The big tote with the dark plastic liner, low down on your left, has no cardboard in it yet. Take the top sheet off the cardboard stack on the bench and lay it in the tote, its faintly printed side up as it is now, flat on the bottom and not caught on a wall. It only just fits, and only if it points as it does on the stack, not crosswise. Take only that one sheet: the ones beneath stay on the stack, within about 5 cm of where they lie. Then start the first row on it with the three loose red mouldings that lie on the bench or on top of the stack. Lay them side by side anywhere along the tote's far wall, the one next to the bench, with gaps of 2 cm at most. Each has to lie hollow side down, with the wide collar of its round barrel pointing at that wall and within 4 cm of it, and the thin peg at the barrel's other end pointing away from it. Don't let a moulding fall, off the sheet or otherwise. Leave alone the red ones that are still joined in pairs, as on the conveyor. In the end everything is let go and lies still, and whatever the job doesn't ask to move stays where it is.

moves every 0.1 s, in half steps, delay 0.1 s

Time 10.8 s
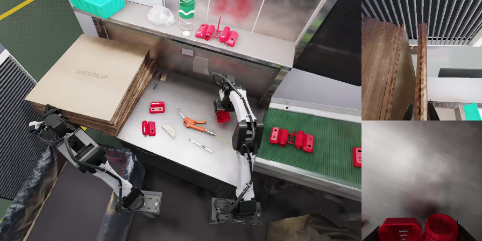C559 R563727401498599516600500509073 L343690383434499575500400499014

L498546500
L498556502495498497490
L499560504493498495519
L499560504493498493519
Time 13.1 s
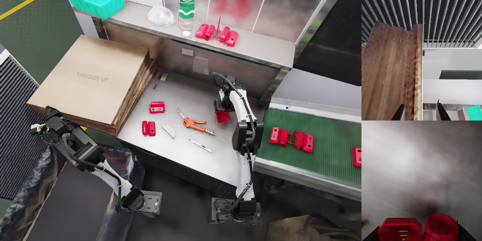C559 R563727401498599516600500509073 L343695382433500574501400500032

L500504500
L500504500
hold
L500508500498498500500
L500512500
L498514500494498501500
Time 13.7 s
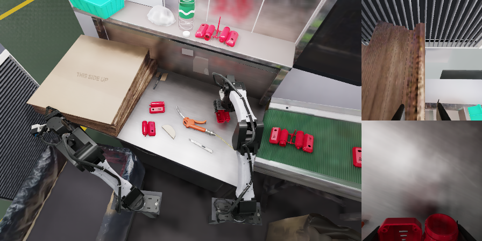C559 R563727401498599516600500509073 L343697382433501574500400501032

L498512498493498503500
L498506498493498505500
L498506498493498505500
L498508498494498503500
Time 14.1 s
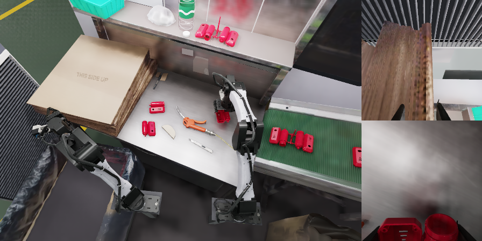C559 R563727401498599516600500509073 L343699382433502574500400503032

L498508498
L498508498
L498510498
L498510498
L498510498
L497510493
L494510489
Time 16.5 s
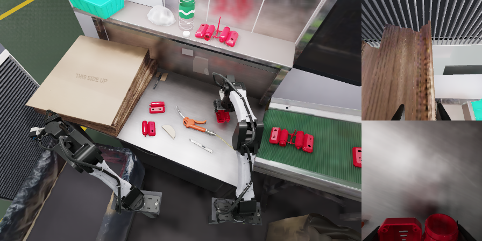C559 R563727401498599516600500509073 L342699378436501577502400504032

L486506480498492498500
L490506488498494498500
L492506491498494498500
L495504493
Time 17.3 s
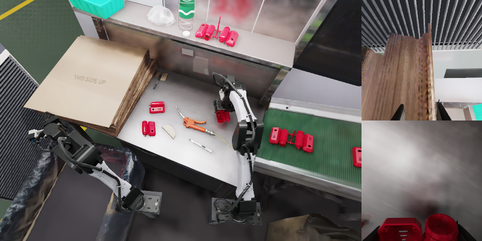C559 R563727401498599516600500509073 L341699376434502575503400505033

hold
hold
hold
hold
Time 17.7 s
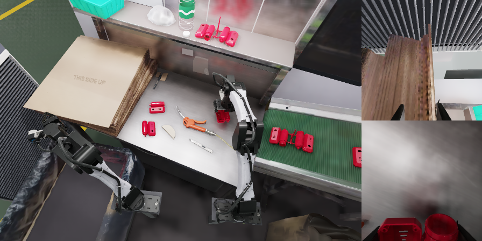C559 R563727401498599516600500509073 L341699376433502575503400505033

L500494502
L503486504502500500500
L508478509506500499500
L513474516510498498500
L519470523512500500500
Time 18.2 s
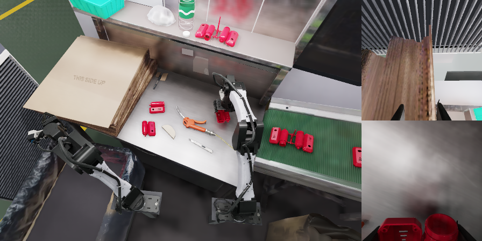C559 R563727401498599516600500509073 L340699375432503573501400505033

L523468526514502499500
L523470526512504500500
L521470525511506502500
L521470525509508502500
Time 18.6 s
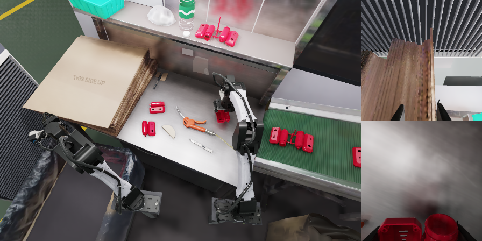C559 R563727401498599516600500509073 L340699375429503570499400503033

L521470526509510504500
L521470526509510504468
L521470526507510505468
L519488523502510500490
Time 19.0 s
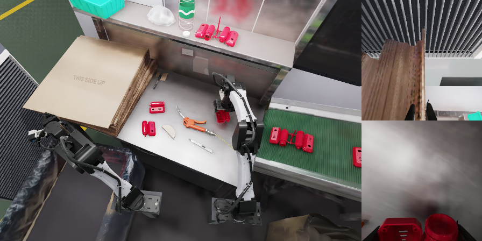C559 R563727401498599516600500509073 L340696375428499570501400500004

L519496523502510500500
L517494523502510500500
L516496521502510500500
L515486515502510500497
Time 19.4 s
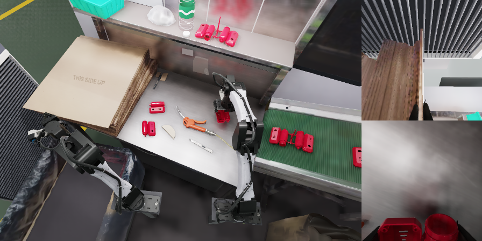C559 R563727401498599516600500509073 L340696375428499569501400500004

L512478512502510500497
L512466508502510502497
L511458504502510502497
L509452502505510503497
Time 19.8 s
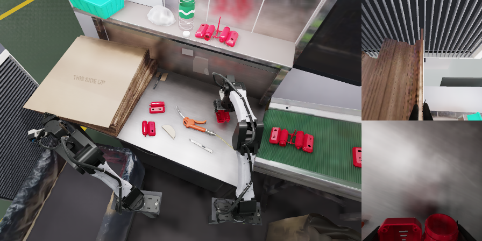C559 R563727401498599516600500509073 L341695375428502570499400501004

L506446501505510505497
L504452501505508505497
L504454501505508507497
L502456502508508509497
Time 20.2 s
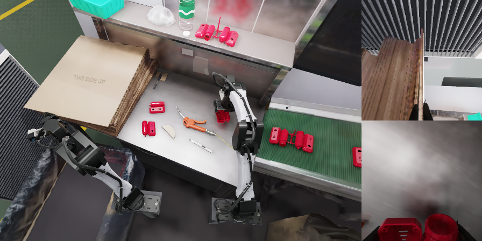C559 R563727401498599516600500509073 L341694375429504570497400503004

L502456502508508509497
L502458502508508509497
L502458502508508509497
L500458500505506507497
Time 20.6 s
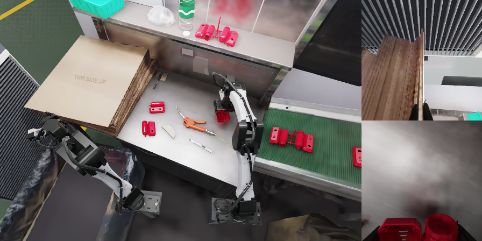C559 R563727401498599516600500509073 L342694376431504572497400503004

L498460498505502507497
L495460497505500507497
L493466495505498507497
L491472494505496505497
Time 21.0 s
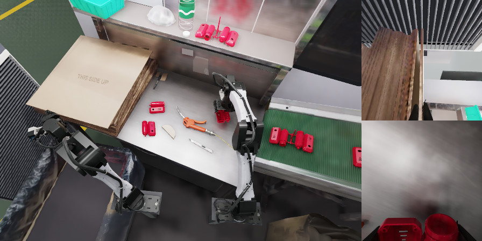C559 R563727401498599516600500509073 L343692377433502574498400502004

L490480492503494504497
L491484494503494504497
L493488493503496504497
L493496493
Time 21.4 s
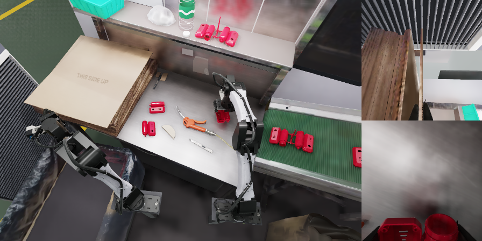C559 R563727401498599516600500509073 L343690377433500574500400500004

L495498495
L498502498
hold
hold
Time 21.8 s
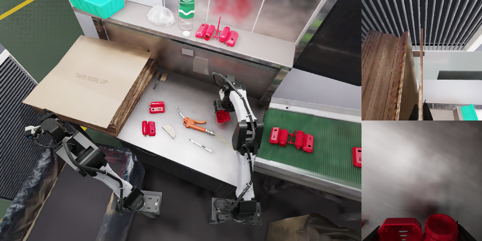C559 R563727401498599516600500509073 L342689376433500574501400500004

hold
hold
hold
L500504500
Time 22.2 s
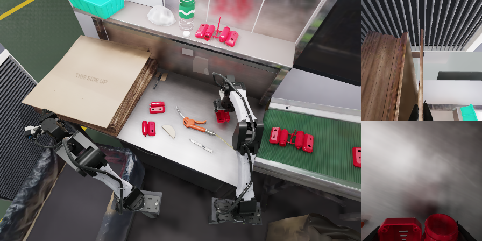C559 R563727401498599516600500509073 L342689376432499573501400500004

L500504500
L500504502
L500514498
L497524494
L497538493
L494558489497500493497
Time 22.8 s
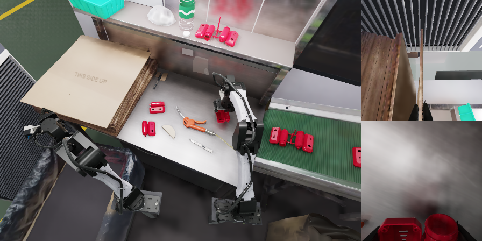C559 R563727401498599516600500509073 L342686376432495573505400497004

L494574489494500489497
L496584491491500487497
L501580494491502485535
L503572495491502487535
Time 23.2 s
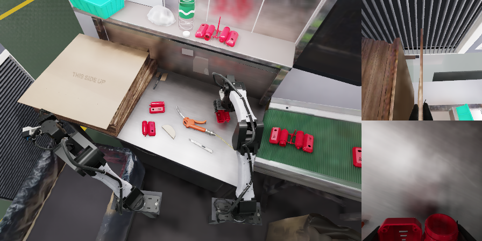C559 R563727401498599516600500509073 L341687375431493572505400495017

L504568497490502488520
L504570497488502490500
L504570497488502490500
L504572497488502488500
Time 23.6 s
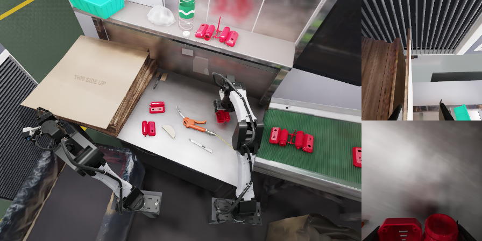C559 R563727401498599516600500509073 L341688374431493572504400495037

L504560497488502492500
L502536500491502496500
L502520502494502499500
L502512502
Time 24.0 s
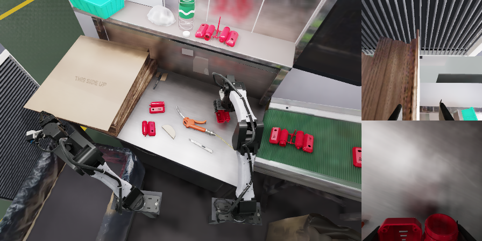C559 R563727401498599516600500509073 L341694374431498572501400498037

L502510502
L502508502
L502504502
hold
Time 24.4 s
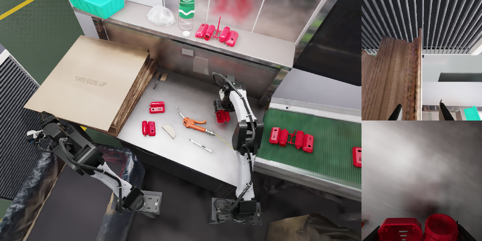C559 R563727401498599516600500509073 L341695374432499573501400500037

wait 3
L503500506
L506500509500502500500
L507500513500504500500
L509500515
L509498517502506500500
L510496519502506500500
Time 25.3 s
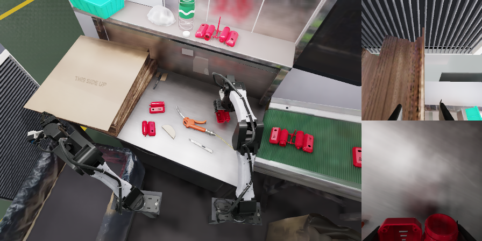C559 R563727401498599516600500509073 L341696374432500573500400500037

L510494519
L507492517
L507490515
L507488515
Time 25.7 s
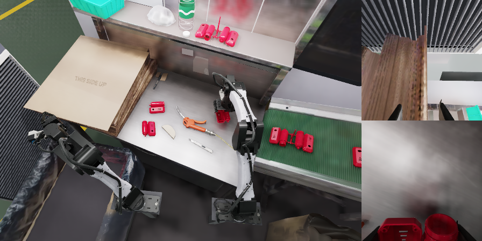C559 R563727401498599516600500509073 L342697375433501574500400501037

L507488515502504502463
L507488515502504502463
L504488511502502502488
L506498509
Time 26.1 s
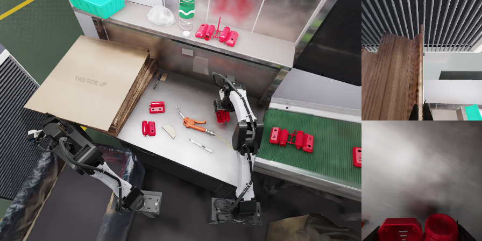C559 R563727401498599516600500509073 L342696375433499574501400500004

L506498509
L504498509
L503488504
L499480496
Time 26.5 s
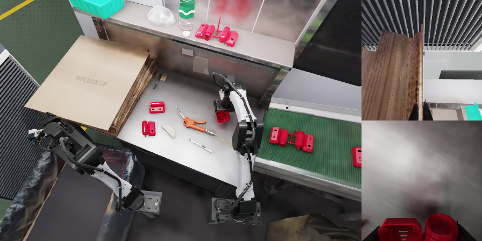C559 R563727401498599516600500509073 L342696376433500575501400500004

L498472490
L497464486
L497456484
L496452480
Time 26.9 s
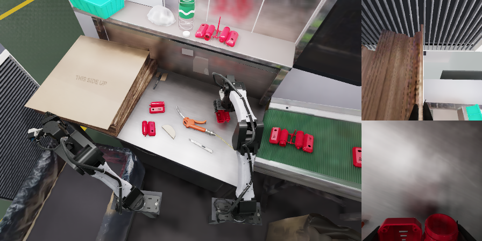C559 R563727401498599516600500509073 L342695376433502575499400502004

L497454482
L497456484505502505497
L497458486505502505497
L497458486505502505497
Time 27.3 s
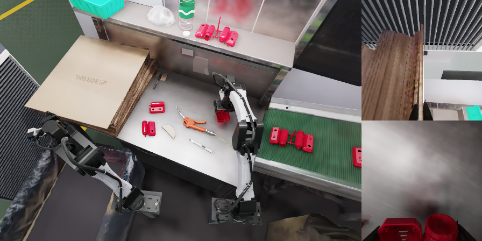C559 R563727401498599516600500509073 L343694376434503575498400502004

L498458488507502507497
L498458488507502507497
L498462488505500507497
L498464488505500505497
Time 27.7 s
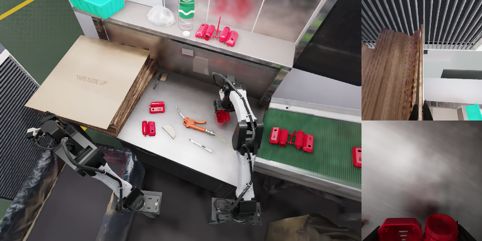C559 R563727401498599516600500509073 L343693376435503576498400502004

L496472491505498505497
L497484493
L495494495
L495494495
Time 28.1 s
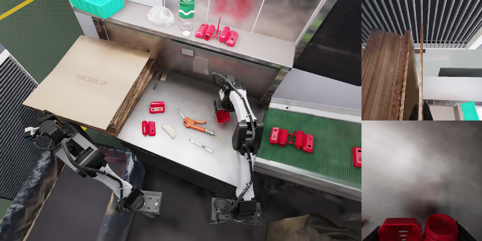C559 R563727401498599516600500509073 L343690375435500576500400501004

L495496495
L495498497
L495498497
L497500496
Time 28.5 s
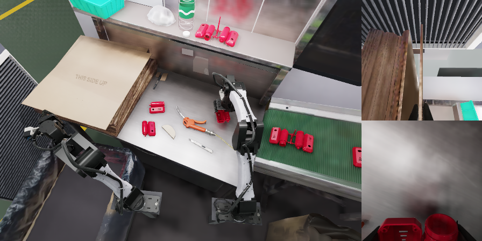C559 R563727401498599516600500509073 L343689375435500576501400500004

hold
hold
hold
hold
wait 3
